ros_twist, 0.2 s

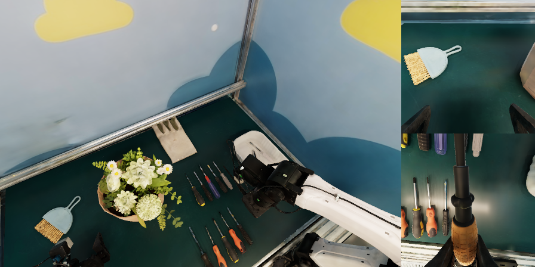R 209 -238 120, 6 2 -100, 8 -100 -1, 26. L 381 295 74, 90 -6 -43, -5 -100 3, 92. Camera 155 2 762, 50 -29 -82, -50 -87 1

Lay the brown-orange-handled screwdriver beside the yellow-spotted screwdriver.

right_twist: {linear: {x: -0.137, y: 0.087, z: -0.138}, angular: {x: -0.03, y: 0.16, z: -0.04}}
right_gripper: {position: 0.019}
left_twist: {linear: {x: 0.000, y: 0.000, z: 0.000}, angular: {x: 0.00, y: 0.00, z: 0.00}}
left_gripper: {position: 0.092}
